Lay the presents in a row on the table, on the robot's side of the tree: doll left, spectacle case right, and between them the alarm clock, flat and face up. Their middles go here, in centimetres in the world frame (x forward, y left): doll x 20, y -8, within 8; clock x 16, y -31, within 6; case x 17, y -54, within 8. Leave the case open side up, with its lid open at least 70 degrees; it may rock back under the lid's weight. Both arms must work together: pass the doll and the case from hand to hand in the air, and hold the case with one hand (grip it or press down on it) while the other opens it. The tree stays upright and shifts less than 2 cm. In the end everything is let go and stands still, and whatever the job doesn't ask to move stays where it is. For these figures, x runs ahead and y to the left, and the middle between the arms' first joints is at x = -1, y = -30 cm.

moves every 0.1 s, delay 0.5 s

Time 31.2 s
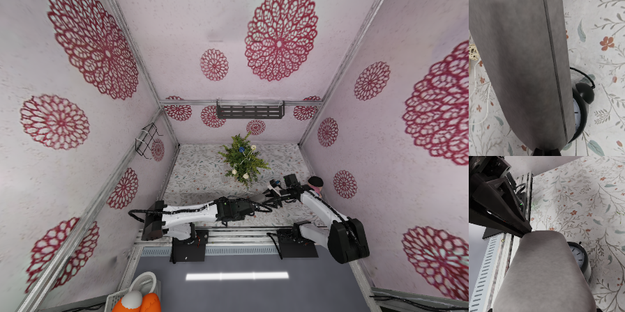C550 R543685324405531493506537593056 L513692316529583548516545412000

R508510503496503494490 L509480521524491489500
R508509503496503494490 L509479519522491488500
R508510503496503494490 L509480518522491488500
R508510502496504494490 L510481517522491488500
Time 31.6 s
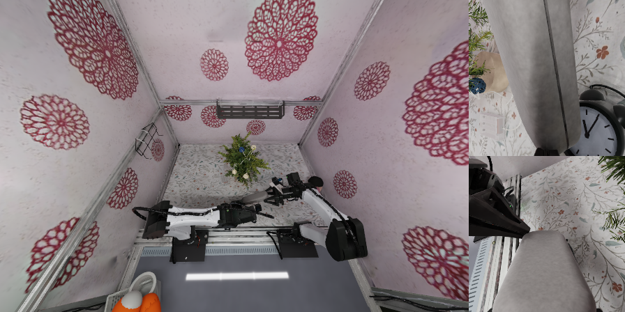C550 R546684327406534499513538592056 L516692321529567568521565427000

R508510502496504494490 L509481516522492488500
R508510503496504494490 L509480515522492487500
R507509502495503495490 L507479513518492487500
R505509499495502495490 L505478510514493488500
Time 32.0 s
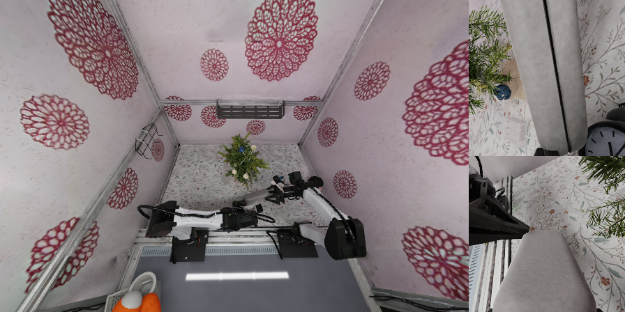C550 R548684330407536503517538591056 L518692325528554579525576440000

R504509497495501496490 L504478507509494488500
R503511496495501496490 L502480505507495489500
R503511496495501496490 L501483504506495490500
R502511496495500496490 L500485503505495491500
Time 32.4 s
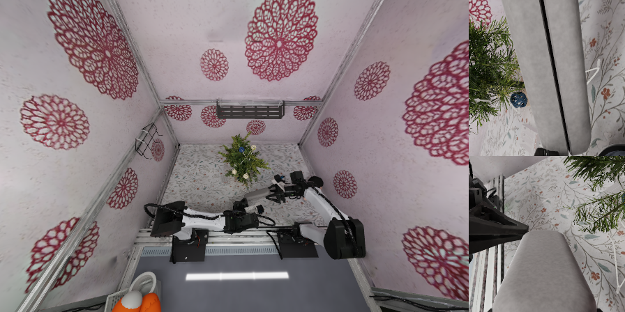C550 R549684332408538506521537590056 L520693328527540587527584453000

R502510497496500496490 L499488503504496493500
R502508498497500497490 L499492501503497495500
R501505499 L499496501501498496500
R501502500 L499498500
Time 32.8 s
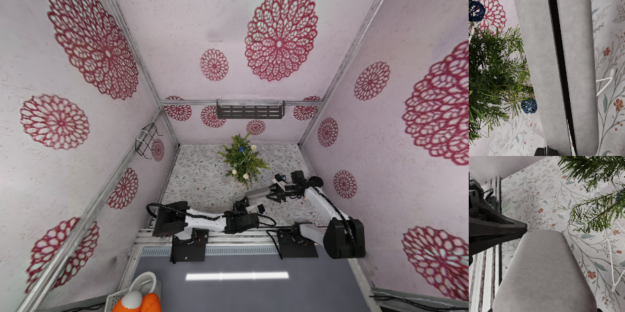C550 R550684332408538507522538590056 L521690329528535589531585457000

hold
hold
hold
hold
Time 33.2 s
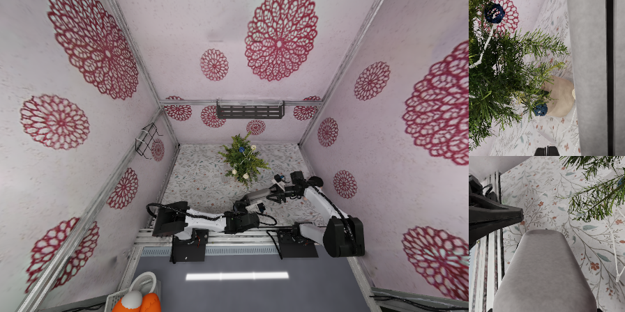C550 R550686331409541505524541588056 L521687329526530592537585462000

hold
L486499494
L472498488
L474497489
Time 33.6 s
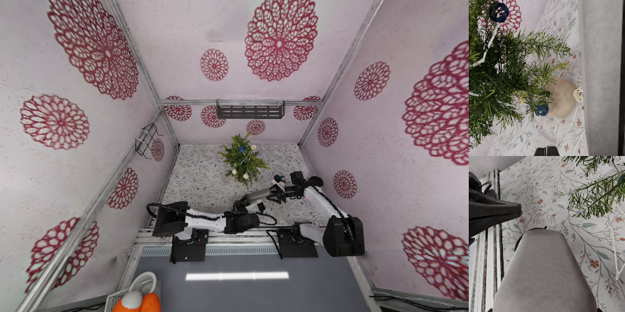C550 R551687331409542505523541588056 L521687330526530592539584462000

L475497494495502497500
L477501499490504494500
L479506501485507491540
L486506502482509489540
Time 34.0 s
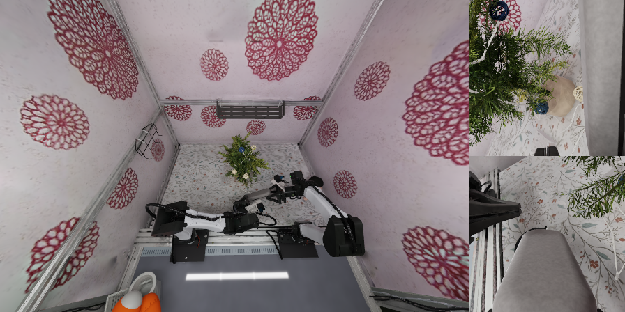C550 R551687331409542505523541588056 L518687328527530591538584461000

L494509501481511488540
L499512497480514489540
L502512494481516488540
L505509492481517487524
